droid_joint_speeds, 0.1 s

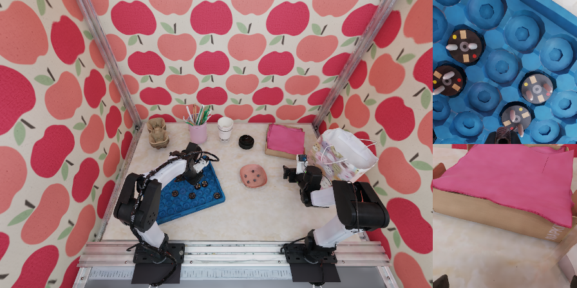R joints -4 93 19 48 -3 -5, 381 -326 59, 90 -2 -43, 0 -100 6, 93. L joints -20 95 61 -45 5 18, 304 180 57, 17 -14 -98, -64 -77 0, 11. Camera -128 80 875, 63 0 -78, 0 -100 0

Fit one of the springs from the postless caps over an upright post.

[0.00, 0.00, 0.00, 0.00, 0.00, 0.00, 0.00, 0.00, 0.00, 0.02, -0.01, 0.00, -0.01, 0.92]
